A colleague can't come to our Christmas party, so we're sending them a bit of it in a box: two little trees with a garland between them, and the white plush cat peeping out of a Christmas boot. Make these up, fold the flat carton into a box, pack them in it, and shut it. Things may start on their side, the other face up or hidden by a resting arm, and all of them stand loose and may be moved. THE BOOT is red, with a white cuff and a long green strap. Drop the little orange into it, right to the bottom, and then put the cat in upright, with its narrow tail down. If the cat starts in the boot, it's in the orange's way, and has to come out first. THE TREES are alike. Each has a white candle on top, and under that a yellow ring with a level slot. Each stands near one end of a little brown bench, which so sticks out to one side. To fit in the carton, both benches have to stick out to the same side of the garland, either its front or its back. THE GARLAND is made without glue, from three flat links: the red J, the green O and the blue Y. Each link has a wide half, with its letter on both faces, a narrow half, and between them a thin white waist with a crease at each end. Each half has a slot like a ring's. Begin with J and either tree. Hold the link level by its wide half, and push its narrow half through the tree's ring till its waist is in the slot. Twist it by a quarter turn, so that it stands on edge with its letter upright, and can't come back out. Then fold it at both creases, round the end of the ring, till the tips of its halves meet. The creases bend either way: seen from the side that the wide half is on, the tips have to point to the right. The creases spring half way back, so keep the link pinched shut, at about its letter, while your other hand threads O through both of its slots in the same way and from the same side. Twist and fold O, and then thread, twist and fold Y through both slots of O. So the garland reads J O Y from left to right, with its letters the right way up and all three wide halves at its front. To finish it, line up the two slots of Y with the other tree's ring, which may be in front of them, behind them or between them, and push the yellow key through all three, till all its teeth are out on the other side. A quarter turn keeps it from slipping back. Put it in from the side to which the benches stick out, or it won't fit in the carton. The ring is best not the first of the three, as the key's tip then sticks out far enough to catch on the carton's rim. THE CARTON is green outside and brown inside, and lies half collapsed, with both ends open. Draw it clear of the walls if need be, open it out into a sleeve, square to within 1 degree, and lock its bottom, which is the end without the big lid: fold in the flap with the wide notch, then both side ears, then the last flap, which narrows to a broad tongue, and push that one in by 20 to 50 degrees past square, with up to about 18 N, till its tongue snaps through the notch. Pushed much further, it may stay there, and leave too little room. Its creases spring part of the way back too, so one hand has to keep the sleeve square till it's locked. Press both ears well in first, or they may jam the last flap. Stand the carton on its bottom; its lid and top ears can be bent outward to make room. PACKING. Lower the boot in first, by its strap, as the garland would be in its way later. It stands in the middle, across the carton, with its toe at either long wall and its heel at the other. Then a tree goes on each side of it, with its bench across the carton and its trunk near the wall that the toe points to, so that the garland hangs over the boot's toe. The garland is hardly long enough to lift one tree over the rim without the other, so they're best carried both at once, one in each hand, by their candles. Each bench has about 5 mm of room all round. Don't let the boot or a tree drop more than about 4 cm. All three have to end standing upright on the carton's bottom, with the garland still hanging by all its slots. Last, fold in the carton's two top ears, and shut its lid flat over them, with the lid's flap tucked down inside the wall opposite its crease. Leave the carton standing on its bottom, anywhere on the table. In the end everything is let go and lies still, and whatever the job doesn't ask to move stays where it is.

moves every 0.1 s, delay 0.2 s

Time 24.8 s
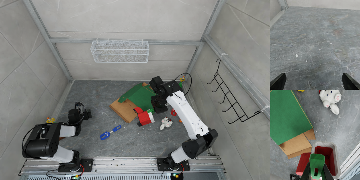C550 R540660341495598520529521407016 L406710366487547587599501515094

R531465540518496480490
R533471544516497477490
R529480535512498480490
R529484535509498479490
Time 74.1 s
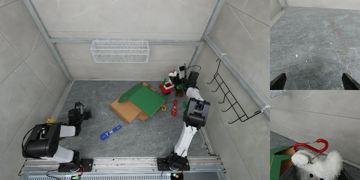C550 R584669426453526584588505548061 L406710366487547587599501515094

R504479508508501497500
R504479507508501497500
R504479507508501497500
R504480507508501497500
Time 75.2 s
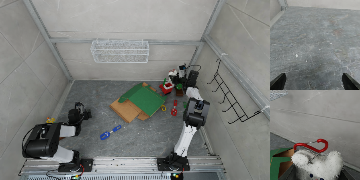C550 R585665428453522586588501548061 L406710366487547587599501515094

R501498501
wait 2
R500509501
R500518501
R499528500
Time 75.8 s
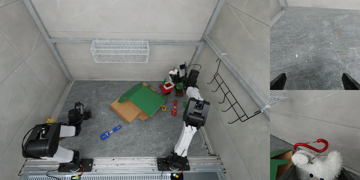C550 R585664428454521586588499547061 L406710366487547587599501515094

R498539498
R496541497
R494537497
R492530496
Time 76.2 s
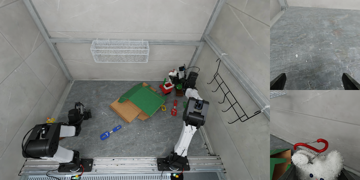C550 R585672428454521586588499547061 L406710366487547587599501515094

R491526495
R492526495
R494527496
R497522497
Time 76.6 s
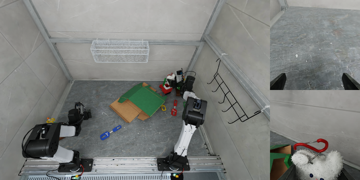C550 R583679427454521586588498547061 L406710366487547587599501515094

R498521498
R499519497
R498520497
R498519496
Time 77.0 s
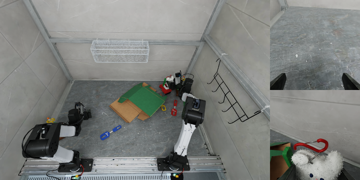C550 R583683427454520587588497547061 L406710366487547587599501515094

R498519496497500502500
R498518496497500502500
R498519496
R498521496497500501500
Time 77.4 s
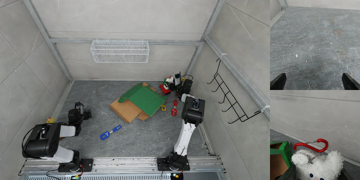C550 R583686428454519587588497547061 L406710366487547587599501515094

R498521496497500501500
R498517496497500501500
R498514496
R498512496
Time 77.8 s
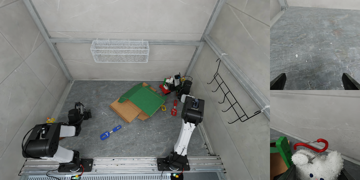C550 R583689428454520587588498547061 L406710366487547587599501515094

R498511495
R498512495
R498512495497500501514
R498512495497500501513
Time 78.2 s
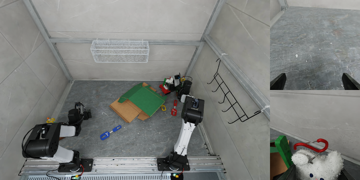C550 R583689428454519587588497547061 L406710366487547587599501515094

R498512496497500501509
R498512496497500501500
R498512495497500501500
R498512495497500501500
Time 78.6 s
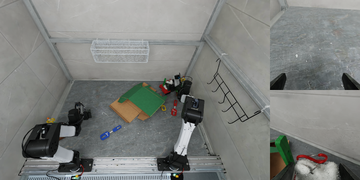C550 R583689428454519587588497547074 L406710366487547587599501515094

R498512495497500501500
R498513495497500501500
R498513495497500502500
R498513495496500502500
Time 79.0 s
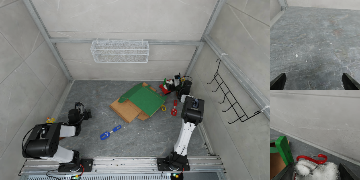C550 R583688428454519587588497547074 L406710366487547587599501515094

R498514495496500502500
R498514495496500502500
R498514495496500502500
R498514495496500502500
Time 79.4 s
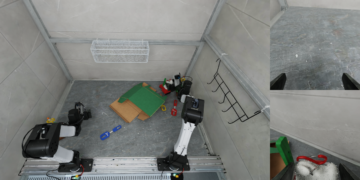C550 R583688428454518587588497547074 L406710366487547587599501515094

R498514495496500502500
R498514495496500501500
R498512496496500501500
R498508497
R498506498
R499506498
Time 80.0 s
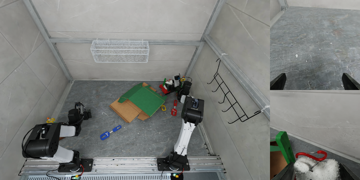C550 R583690427454520587588498547074 L406710366487547587599501515094

R498506498
R498506498
R498506498
R498506498
R499506498
R499506498
R498505498
R499505499
R499504499
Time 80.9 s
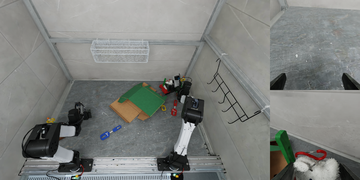C550 R582691427454520587588499547074 L406710366487547587599501515094

R498504499
R499504499
R505498487 L510500495496504502500
R511493474 L520500490491509504500
R513489471 L521500488490510505500
R511483464498499502500 L526500486488512506500
R506477461498498503500 L528504484485513507500
R501474466500497503500 L524506485486512506500
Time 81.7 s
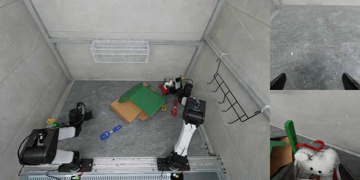C550 R585692420455522587589501546074 L411708364492552585600504507094

R488472469499497506500 L521505485486511507500
R478475470498497509500 L519506484486510507500
R470480466495497512500 L523505484485512507500
R465478467496496514500 L522502484486512507500
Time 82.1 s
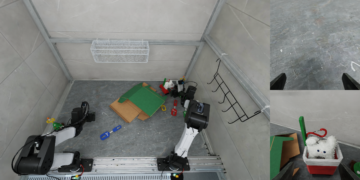C550 R584690410454524586589508545074 L420709360499562578599509494094

R462476469496496514500 L520502484487511508500
R463475469497497514500 L520503482487511508500
R473476477499498511500 L514503485489508507500
R474476478499499511500 L513502486489508506500
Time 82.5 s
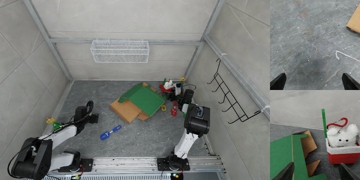C550 R573690399449526582585526545074 L428709356506571571597512480094

R474477477498499512500 L515500486489508507500
R468479471497499513500 L519499486489510507500
R476478478499499510500 L514500488491508506500
R477478479499500511500 L512502486490508506500
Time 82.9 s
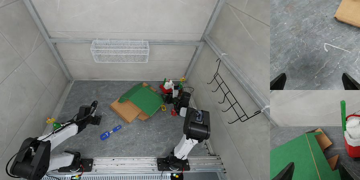C550 R564688390444525579580539544074 L434709353509577563594514470094

R476479478498501512500 L513504484488509507500
R470481472496500513500 L519503484487511508500
R477480479499501510500 L514503487489508507500
R479479481499501510500 L513504485489508507489
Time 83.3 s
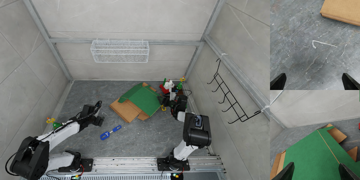C550 R554687382440524576574552542074 L440708350511582556591514461094

R477481479498502512500 L512504484488508507489
R471482473496501513500 L516503483487510508493
R478482479498501511500 L512502486490508507500
R480480481499502511500 L512503484489509507492
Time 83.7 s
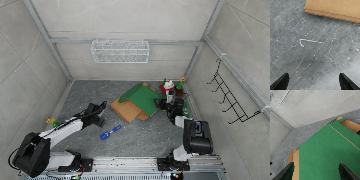C550 R544685373436522573566564538074 L447709347512588546586514450084

R478482480498502512500 L513504482488509507492
R471484473496502514500 L517503482487511508495
R479482480498502511500 L513502485490509506500
R481481482498503512500 L512502484489509506492
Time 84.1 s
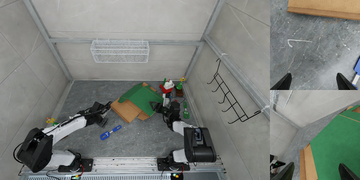C550 R536685366433521571559573534074 L452709345512592538581513443076

R480482481498503513500 L513503482488510507492
R473484475496503515500 L518502481486511507500
R480484481498503512500 L513502483488509506500
R483481483498504513500 L511502481488509506492
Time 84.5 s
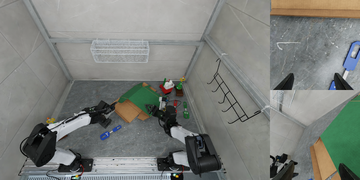C550 R527684357430519569550581529074 L458709342510595530575512435068

R482482483497505514500 L512502479487510507492
R475483476496504515500 L517502478486512507500
R482483483498504513500 L513502481488510506500
R484482485498505513500 L511502480487510506492
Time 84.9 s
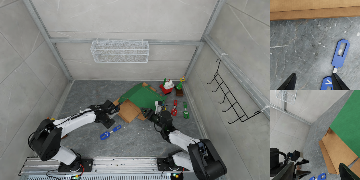C550 R516682347427516566539589523074 L464709339509598520567509426061

R483482484497506514500 L511502479486510507492
R476482477496504516500 L516501478485512508495
R484482484498505514500 L511502480487510507500
R486482487497507515500 L502502482490506505500
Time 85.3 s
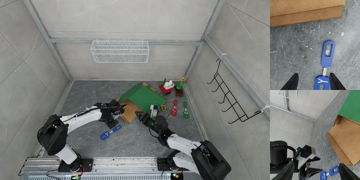C550 R508682340425514564531593517074 L470709337507599512561505421053

R483481485496507516500 L494502486493503504500
R478482480495505517500 L493501489494502504500
R485485486496506515500 L494501490495502503500
R490485492497507514500 L495501491495502503500
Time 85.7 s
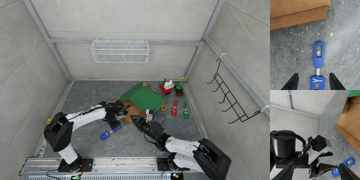C550 R500680332423509563520597510074 L472709334505600507558503418053

R492483494498507513500 L495500491495502503500
R491483493498505512500 L495500492496502503500
R492483494499505511500 L496500492496502503500
R494482497499505511500 L496500492496502503500
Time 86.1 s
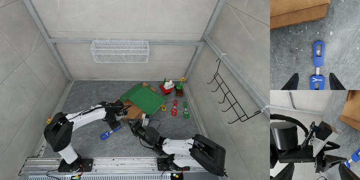C550 R495680327424507564513599504074 L471709334505600506557503418053

R495481499500504510500 L496500492496502502500
R495480500501504510500 L496500493496502502500
R494479500501503509500 L496500493496502502500
R493480499501503509500 L496500493496502502500
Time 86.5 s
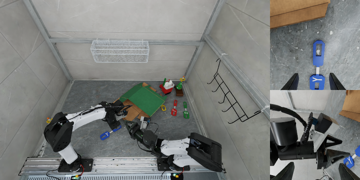C550 R492681324424506565508600500074 L471709334505600506557503418053

R493478499501503509500 L496500493496501502500
R495479500502503508500 L496500492496501503500
R497480502502502507500 L496500492496501503500
R499481504502502506500 L496500493496501503500
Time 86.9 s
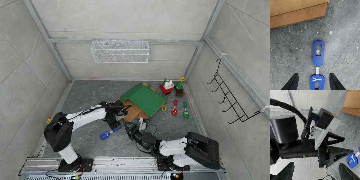C550 R491680323425505565505600499074 L471709334505600506557502418053

R499482504502502506500 L496500493496501502500
R499482504503502505500 L496500493496501502500
R499482504503502505500 L496500493496501502500
R498483504503502505500 L496500493496501502500
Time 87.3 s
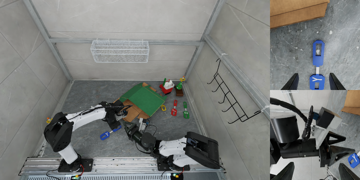C550 R491680323425504566504600499074 L471709334505600506557502418053

R498483504503502505500 L496500493496501502500
R498483503503501505500 L497500494497501502500
R498482503503501505500 L498500496498501502500
R498482503503501505500 L499500498
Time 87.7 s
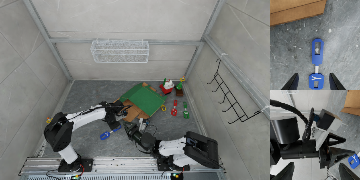C550 R491680323425504566504600499074 L471709333504600504557501418053

R498482503503501505500
R498482503503501505500
R498483503503501504500
R498483503503501504500
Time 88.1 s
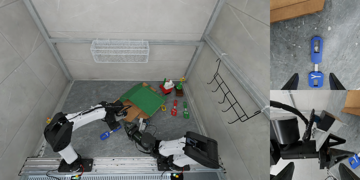C550 R491680323425504566504600499074 L470709332503600503557501418053

R498483503503501504500
R498483503503501504500
R498483503503501504500
R498483503503501504500
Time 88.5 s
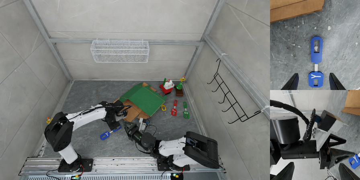C550 R491680323425504566504600499074 L470709332503600503556501417053

R499485502502501504500
R501489502502501503500
R502493501
R501495501
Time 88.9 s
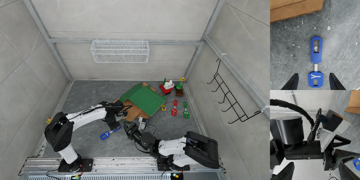C550 R490677323425501567501600500074 L470709332503600503556501417053

R501496501
R501496501
R501496501
R501497501
R501496501
R501496501 L501511500
R501497501 L502519499
R501497501 L502524499
R501497501 L500525498
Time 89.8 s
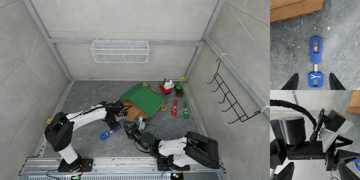C550 R490676323425500567500600500074 L471710332503600503556501417053

R501497501 L500522499
R501497501 L501518500
R501497501 L501516500
R501497501 L500515500500500499492
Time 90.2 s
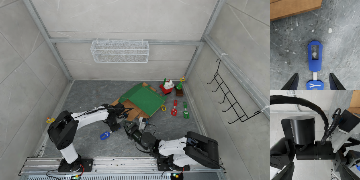C550 R490676323425500567500600500074 L471717332502600502556501417053

R501497501 L499515499500499499492
R501497501 L499515498500499500495
R501497501 L498515498
R501497501 L498512499
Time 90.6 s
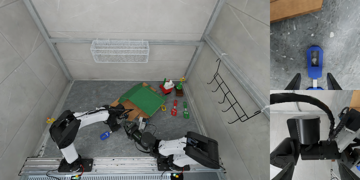C550 R490676323426500567500600500074 L472719332503600503555501417045

R501497501 L498509498
R501497501 L498506498
R501497500 L497505498
R501497500 L497505497
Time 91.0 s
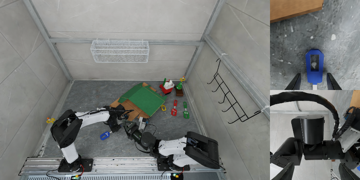C550 R490676323426500567500600500074 L472721332503600503555501417045

R501497500 L497505497
R501497501 L497505497
R501497501 L497505497
R501498500 L497505497
L497504497
L498503499
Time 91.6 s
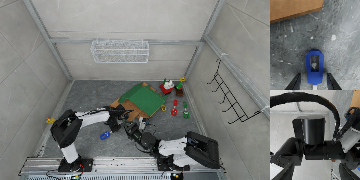C550 R490676323426500567500600501074 L472722332503600503555501417045

hold
L500501500500500500460
L500501500500499500460
L499501500500499500477
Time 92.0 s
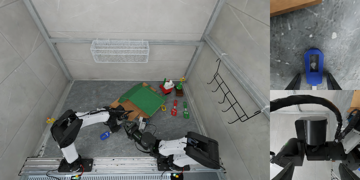C550 R490676323426499567500600501074 L471722332503600503555501417025

L499501500500499500477
L499501500500500500477
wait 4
L499486499
L499471499
L499465500499498498490
L501460503500497495490
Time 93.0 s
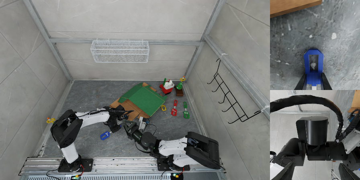C550 R490675323426499567499600501074 L471722331502600502555500417025

L501462505499494490490
L500465505497492487490
L499466508495488482490
L501464510494486478490
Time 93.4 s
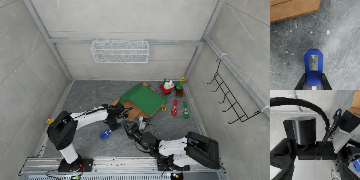C550 R490675323426499567499600501074 L471714332507600501558497418025

L505466510495487477490
L507470508495489478490
L508474506496490480490
L508475506496490480490
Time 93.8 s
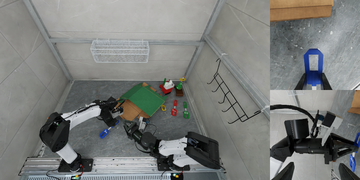C550 R490675323426499567499600501074 L469707335524597497566481428025

L507474508496489478490
L506474508496487476490
L506473509495487475490
L507472510495486474490
